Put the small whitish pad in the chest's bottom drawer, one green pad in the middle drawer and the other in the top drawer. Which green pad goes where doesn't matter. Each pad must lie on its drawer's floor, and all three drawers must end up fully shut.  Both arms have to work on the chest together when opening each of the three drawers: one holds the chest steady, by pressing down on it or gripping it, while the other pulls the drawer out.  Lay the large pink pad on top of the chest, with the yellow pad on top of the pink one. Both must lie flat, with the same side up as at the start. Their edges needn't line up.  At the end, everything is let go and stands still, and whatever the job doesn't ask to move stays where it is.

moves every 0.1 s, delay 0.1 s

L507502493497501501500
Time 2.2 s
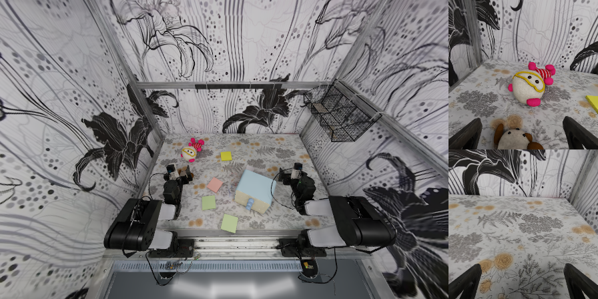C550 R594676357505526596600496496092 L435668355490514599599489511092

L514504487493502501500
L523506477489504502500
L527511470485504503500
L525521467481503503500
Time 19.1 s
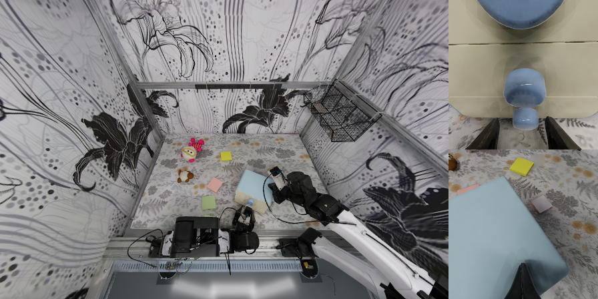C550 R554657322461569561584500554000 L529693306538532587591503459053

R505522493492501496500 L505501504499502499500
R506522492492501495500 L504502503
R507525490491501495500 L503502502
R508528489490501494500 L503502502498502499500
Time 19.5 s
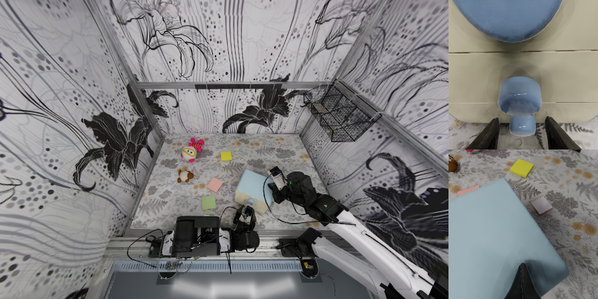C550 R553657322461569561584500554000 L530693306539532587591503458053

R509530488489501493500 L502502501498502499500
R509530488488501493500 L502502501
R509530487488501493500 L501502501
R509530487488501493500 L501502501
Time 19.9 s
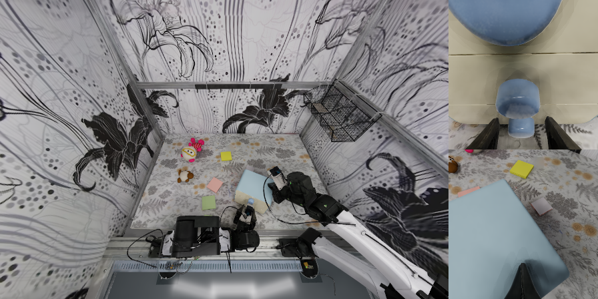C550 R553657323460568562584500554000 L531693307540532586591502458053

R509530487488501493500 L500502501
R509530487488501493500 L499502500
R509530487488501493500 L498502500
R509530487488501493500 L498502500
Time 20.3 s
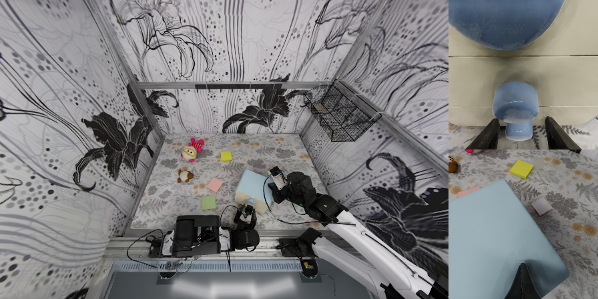C550 R553657323460568562584500554000 L531693307541532585590501457053

R509530487488501493500 L497502500
R509530487488501493500 L497502500
R509530487488501493500 L498502500
R509530487488501493500
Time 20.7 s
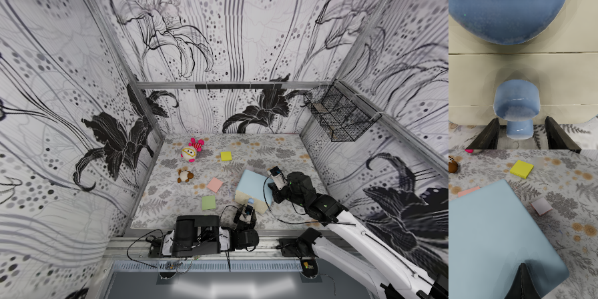C550 R553657323460568562584500554000 L531693307541533585590501456053

R509530487488501493500
R509530487488501493500
R509529487488501493500
R509530487488501493500 L499499501500499500465
R509530487488501493500 L499499502500499500465
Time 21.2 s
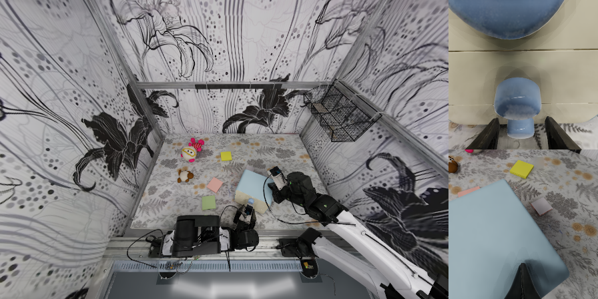C550 R553657323460568562584500554000 L531694307541533585590501456045

R509530487488501493500 L499499502500499500481
R509530487488500493500 L500499501500500500490
R509528488489500493500 L498499497500500500490
R509528488489500493500 L496499493500500500490
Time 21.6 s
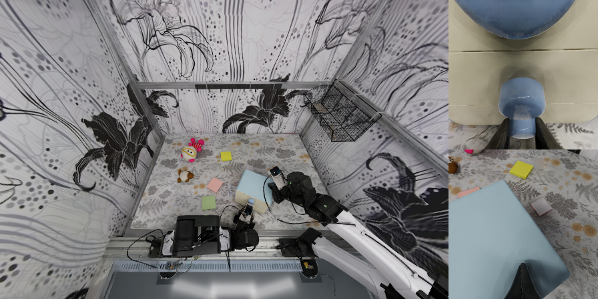C550 R553657323461568562584500554000 L530694307540533586590502457028

R508528488489500493500 L492499483
R508528487489500493500 L486499476
R509528488489501493500 L483499468
R509528488489501493500 L482499467
R509528488489500493500 L482499467
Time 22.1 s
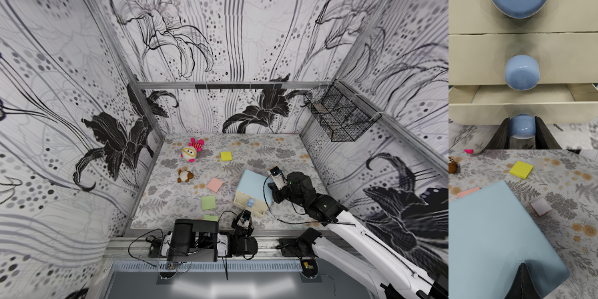C550 R553657323460568562584500554000 L527694300540532586590502457028

R509528487489500493500 L483499469
R509528487489500493500 L486499476
R509528487488500493500 L488499480
R509528487488500493500 L490499483
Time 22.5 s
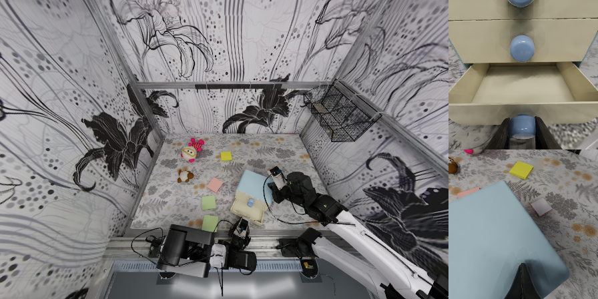C550 R553657323460568562584500554000 L523694292540531586590502457028

R509528487488500493500 L490499484
R509528487489500493500 L491499486
R509528487489501493500 L492499488
R509528487489501493500 L494499492
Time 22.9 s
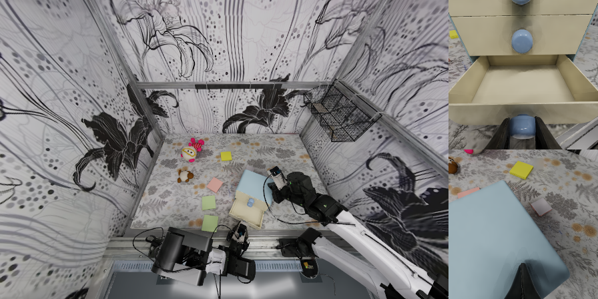C550 R553657323460568562584500554000 L521694287540531586590502457028

R509528487489501493500 L494499492
R509528487488500493500 L494499492
R509528487488500493500 L494498490
R509528487488500493500 L494498492
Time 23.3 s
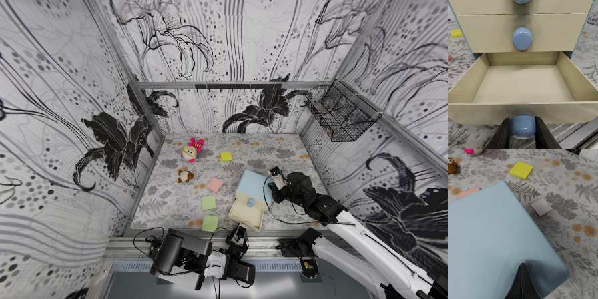C550 R553657323460568562584500554000 L520694285540531586590502457028

R509528487488500493500 L496498495
R509528487489500493500 L497498497
R509528487489500493500 L497498498
R509528487488500493500 L497498498
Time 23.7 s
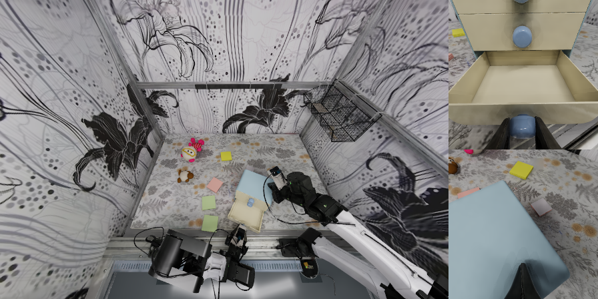C550 R553657323460568562584500554000 L520694284540531586591501458028

R509528487488501493500 L497498498
R509528487488500493500 L498498498
R509528487488500493500 L499498499
R509528487488501493500
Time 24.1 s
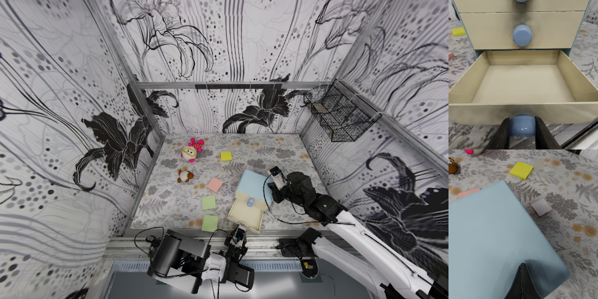C550 R553657323460568562584500554000 L519694284540532586590502457028

R509528487488501492500
R509528487489501492500
R510528487488501493500
R510528487488501493500
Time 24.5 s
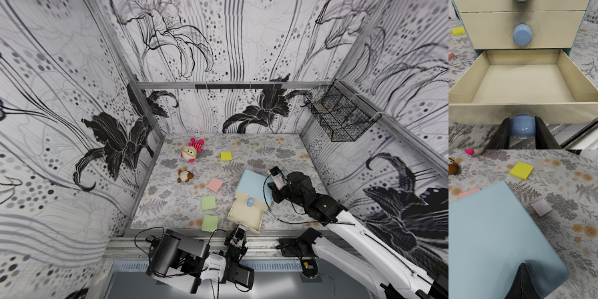C550 R553657323460568562584500554000 L519693283540533586590502457028

R508519489488501493540 L501499500500500500528
R507509491488500493540 L501499500500500500528
R501496496488501493540 L499495496500500499519
R496483499488501495540 L498492493
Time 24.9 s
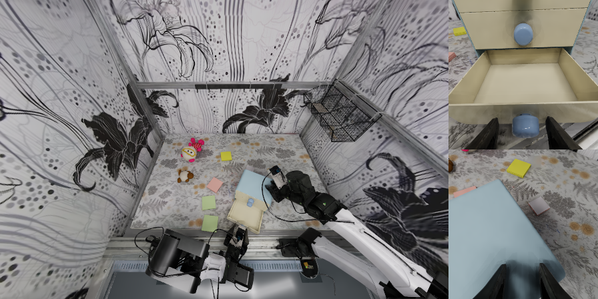C550 R554657324463571561585499553041 L518694284539533586590503457054

R494477502491502497536 L497491492
R487476513493506499517 L485489487498500499500
R482477524494511501500 L473489484497499501500
R483483525495512501500 L471490485497499502500
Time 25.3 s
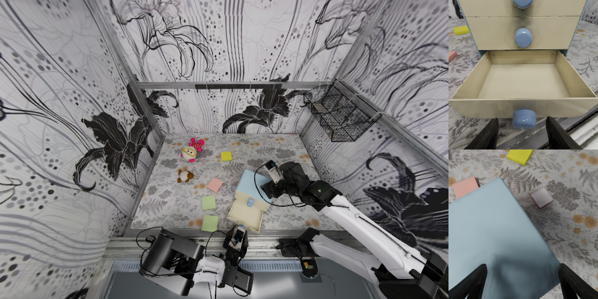C550 R550654326469580551586501551080 L517690280540535585590500457055

R489487525495514501500 L464495490496498504500
R495487523495516501500 L456499496495497505500
R496486525495516502500 L451500497494498506500
R497488526494517501500 L447501504493498507500
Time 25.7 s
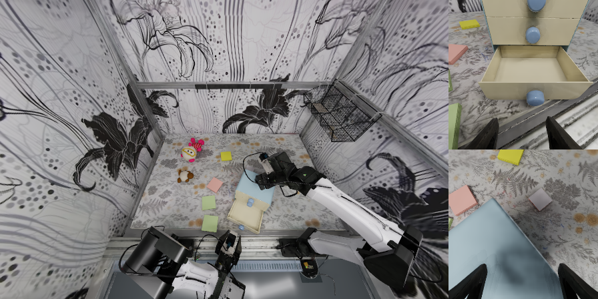C550 R546654333476585547591504541080 L508687275541540582590498456055

R499490525494517501500 L445502510493498508500
R500489525494518501500 L447502514493497509500
R501490526494519500500 L451502520493498510500
R502490526493519500500 L455502526493499510500
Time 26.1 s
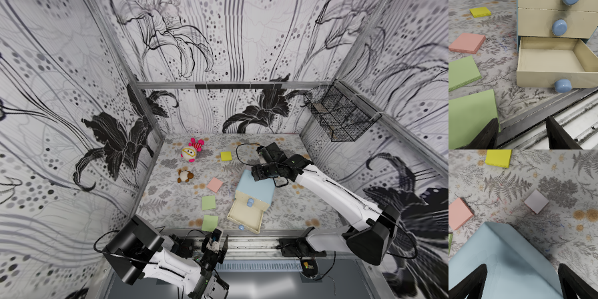C550 R543653340482589542596506527080 L493685277539549578590495457055

R502491525493518500500 L459503529494500510500
R504500527491520500500 L467503528496501511500
R505509530490522499500 L474505524498503513500
R506520530489522499500 L483507516500504513500
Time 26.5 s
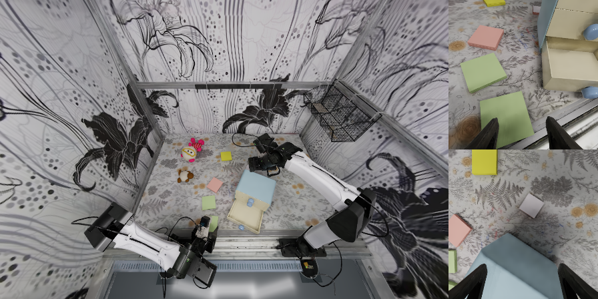C550 R542653348489593536599508510080 L482683285537557573592491461055

R507528528490520498500 L489508508502505512500
R508529525491519499500 L495508502502505510500
R506528526493518499500 L496508501502503508500
R505527528494517500500 L496507502502501506500
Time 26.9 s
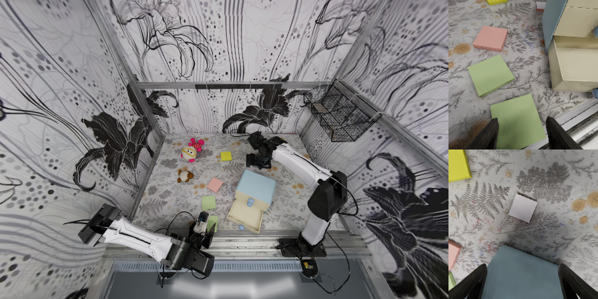C550 R543665356498597524599505490080 L480683287536560572591494459055

R504529529494517500500 L496506502502501505500
R504518521496513500500 L497505502502500504500
R503516519496512500500 L499502501
R503514518496511501500
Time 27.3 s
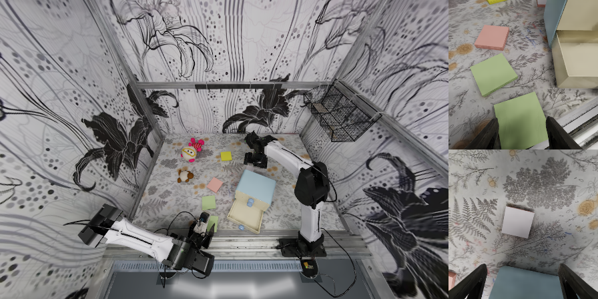C550 R543676364502598517597502476080 L479685288534560572591500458055

R502515520496511501500
R504517517495511500500
R504515512496510500500
R504507508497507500500
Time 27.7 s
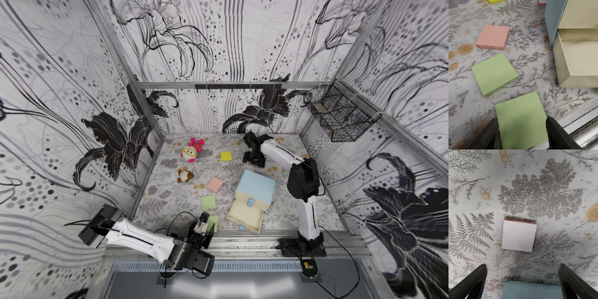C550 R543682369503599513594501467080 L479685288533560572591501458055

R503504507498506500500
R504502509498505500500
R504504509498505500500
R505506507497505500500
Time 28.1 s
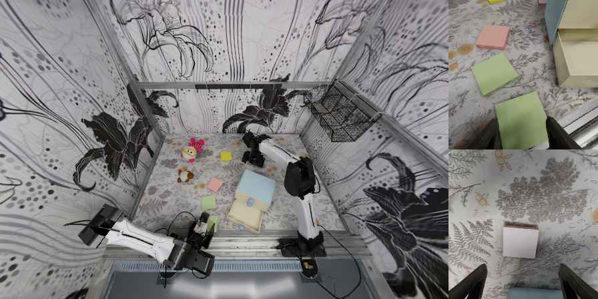C550 R543684371504599511593501463080 L479685288533560572591501458055

R505507506497505500500
R504506507497505500500
R504504506498504500500
R504501504499503500500
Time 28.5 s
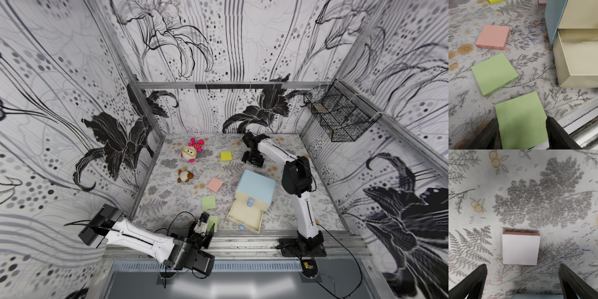C550 R543687373504600509592500460080 L479685288533560572591501458055

R504499502499503500500
R504498502
R504498502
R504498502
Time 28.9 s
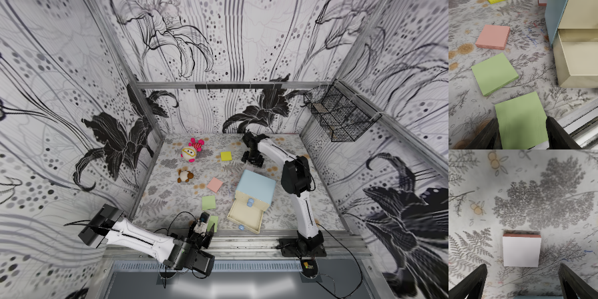C550 R543688373504600508591500459080 L479685288533560572591501458055

R504498502
R503500501
hold
hold
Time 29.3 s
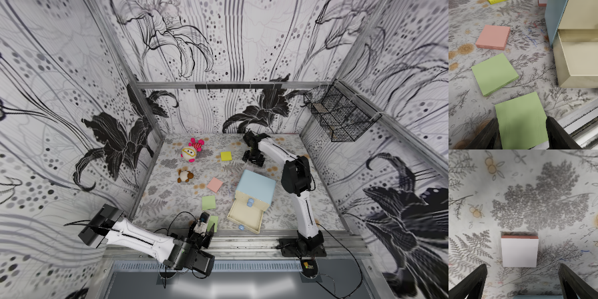C550 R544687373504600508591500458080 L479685288533560573591501458055

hold
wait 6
R498504502
R497509502
R495516503
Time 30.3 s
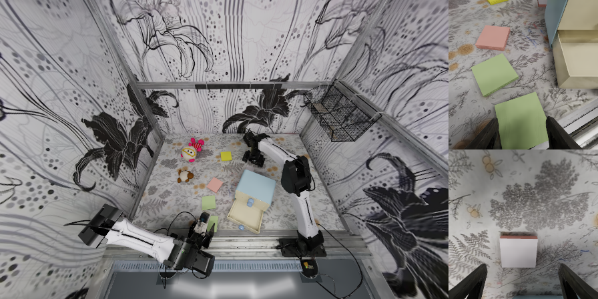C550 R544688373504600507590499457080 L479685288533560573591500458055

R494520504
R495522503
R497519501
R498517500
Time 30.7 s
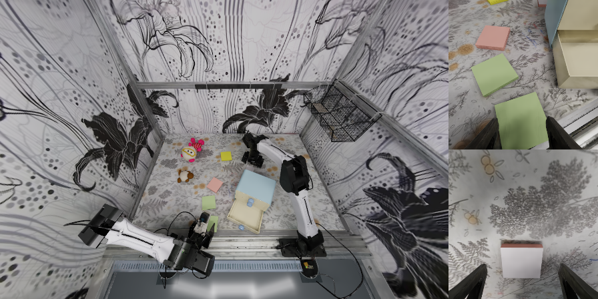C550 R544692374504600507590500457080 L479685288533560573591500458055

R498514500
R498514500
R498515499
R499514499
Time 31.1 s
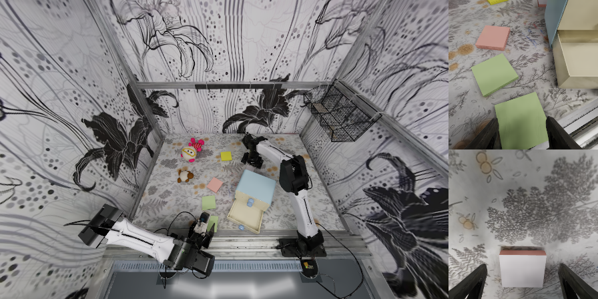C550 R544695375504600508590500457080 L479685288533560573591500458055

R499513498
R499513499
R499511498
R499509498
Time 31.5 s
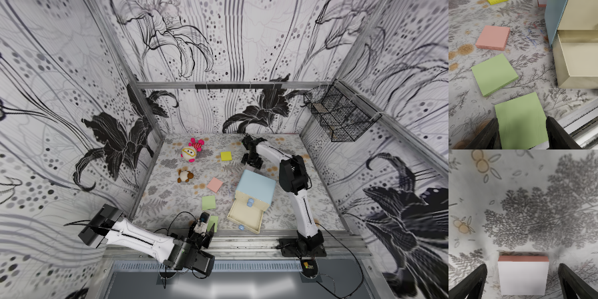C550 R544697375504600508590500457080 L479685288533560573591500458055

R500508498
R500507498
R500507497
R499507497
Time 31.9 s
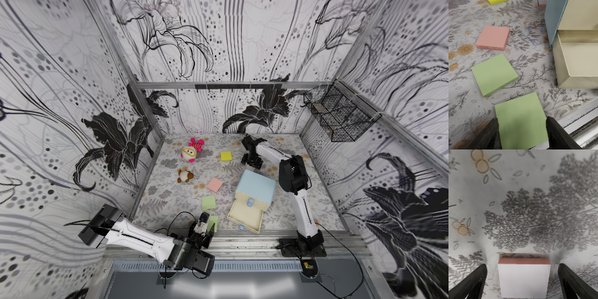C550 R543698375504600508590500457080 L479685288533560573591500458055

R500505497
R499502499
hold
hold
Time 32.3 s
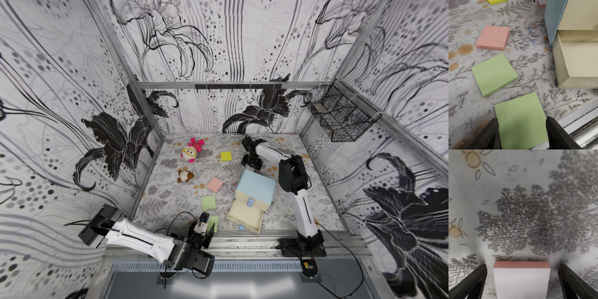C550 R544699375504600507590500457080 L479685288533560573591500458055

hold
R499500499500499499461
R499500499500499499461
R500500500500500499477
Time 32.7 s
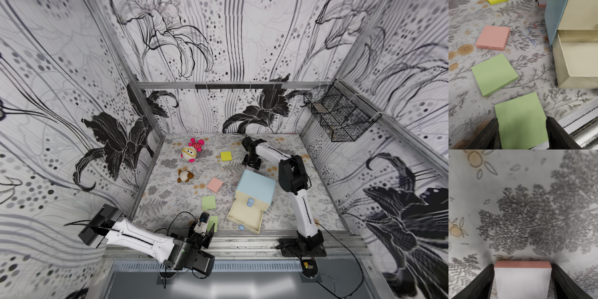C550 R543699375504600508590500457059 L479685288533560573591500458055

R501500500500500499488
R502500500500500499488
R502499501500500499488
R502499501
hold
R501492498
R501485496
R500467491501500500490
R497449487503499500490
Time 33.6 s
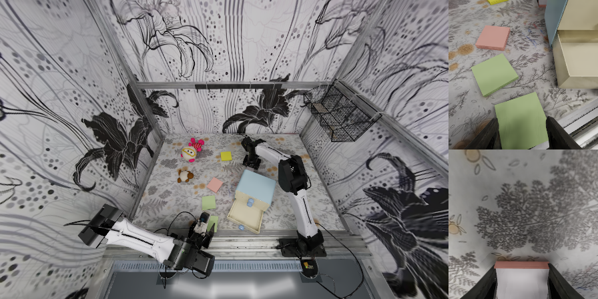C550 R544699373505600506590498457053 L479685288533560573591500458055

R495429483507499501490
R494411483511499502490
R495424489511500503490
R498427487510500502490
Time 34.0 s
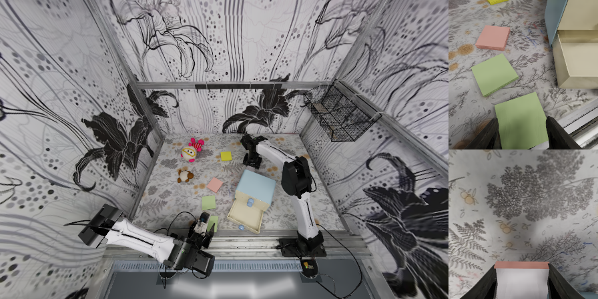C550 R542685369506599509591498459053 L479685288533560573591500458055

R500431484509500501490
R500426478509500501490
R498415476511499502490
R500430482509500502490
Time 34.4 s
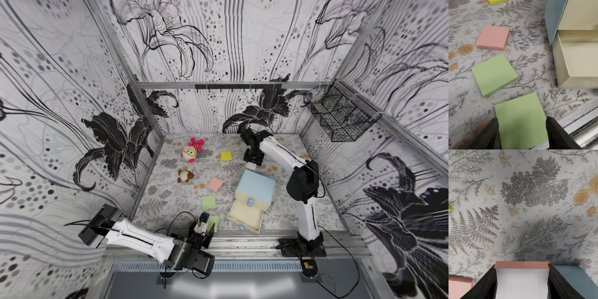C550 R541669365506599516592500460053 L479685288533560573591500458055

R500440475509500501490
R500451465508500500490
R496461455509500500490
R492465451510499501490
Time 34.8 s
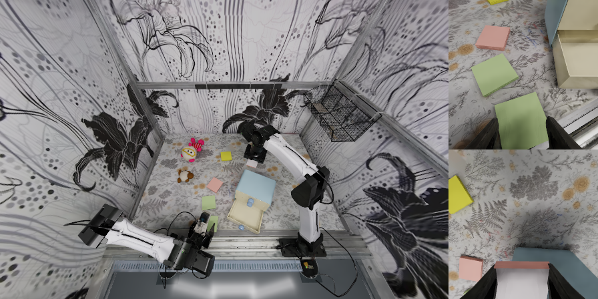C550 R539654358506597523593503462053 L479685288533560573591500458055

R492471453511500502490
R495478474510502503490
R495482476510503503490
R493483474511503504490
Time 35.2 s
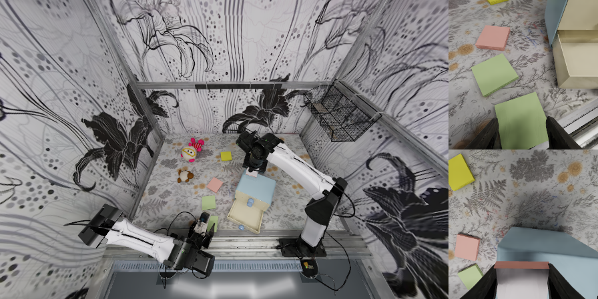C550 R535648342507596528594503466053 L479685288533560573591500458055

R493482465512502504490
R493479473511501505490
R495480474513502506490
R496485473513503505490
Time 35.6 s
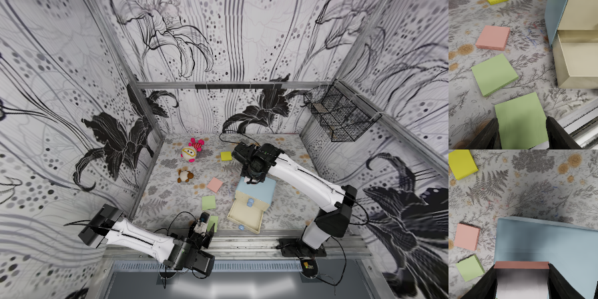C550 R532647332507594534595504468053 L479685288533560573591500458055

R496489464514502503490
R494489460515501504490
R497490461516502505490
R500492464517503506490
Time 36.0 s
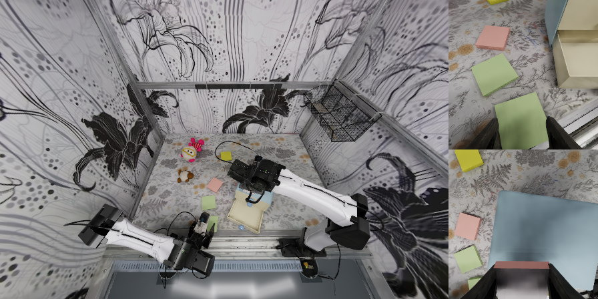C550 R529647319507590543596506472053 L479685288533560573591500458055

R501491478514504506490
R501493479514504506490
R500496477515504506490
R501499469515502505490
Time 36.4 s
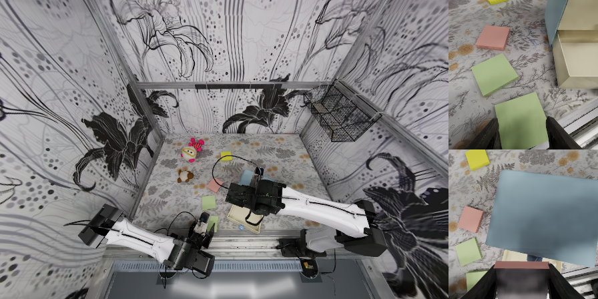C550 R527649308506585553596509474054 L479685288533560573591500458055

R501507471515502506490
R504515479515503506490
R505519485515504506490
R503521493512504508490
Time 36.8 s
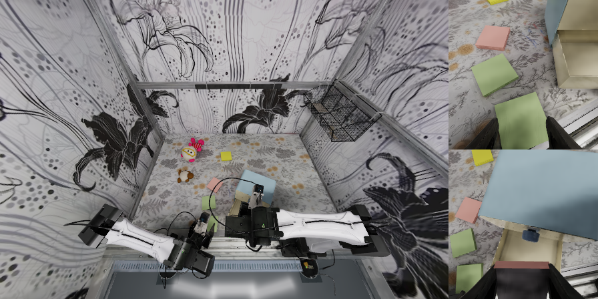C550 R527655296506578563597510479054 L479685288533560573591500458055

R502520501510503509490
R502519505507503508490
R501514505506502508490
R499509505505501508490
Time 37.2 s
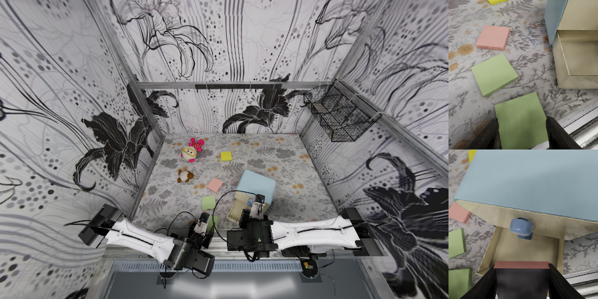C550 R529665295506573568597512478054 L479685288533560573591500458055

R498503504504501507490
R499501504503500506490
R500500504503500505490
R502502505503500504490
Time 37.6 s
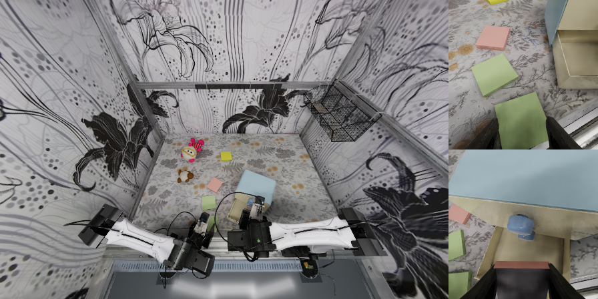C550 R528669295504572569596516477054 L479685288533560573591500458055

R503502505503500503490
R502502506503500503490
R503502506502500503490
R502500505502500503490
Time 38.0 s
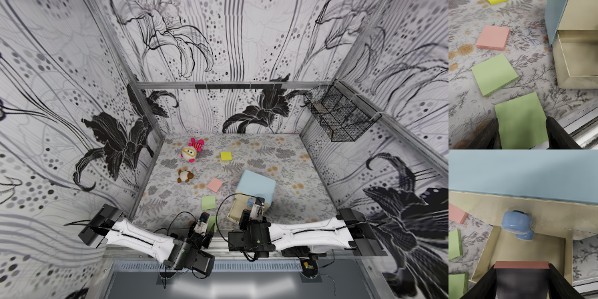C550 R529672295504571570596517477054 L479685288533560573591500458055

R502497505502500502490
R502495505502499502490
R503495505
R504494505
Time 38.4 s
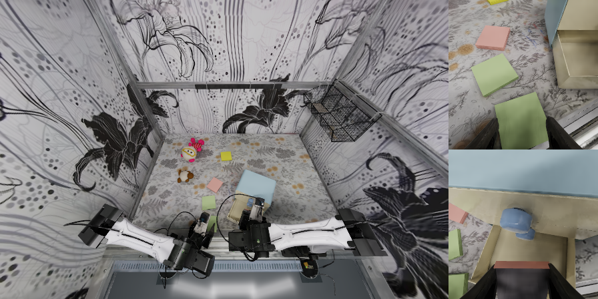C550 R528673295503572570596518478054 L479685288533560573591500458055

R504494505
R503493504
R501495502
R501497501
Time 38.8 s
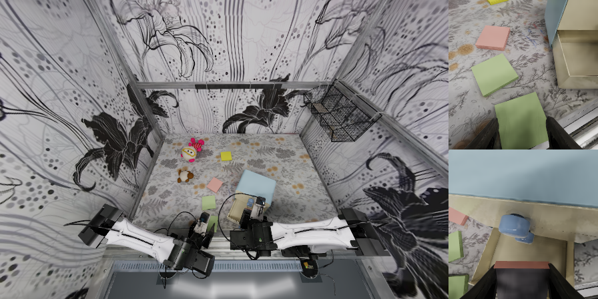C550 R529672296502571571596519478054 L479685288533560573591500458055

hold
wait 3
R500506500501501499490
R500513500502501499490
R500523501503501497490
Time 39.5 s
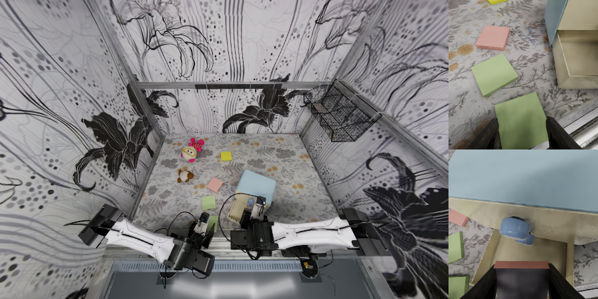C550 R530672297502570572596519479054 L479685288533560573591500458055

R499529502503502495490
R497529502503502495490
R495524502502503496490
R495520502501503497490
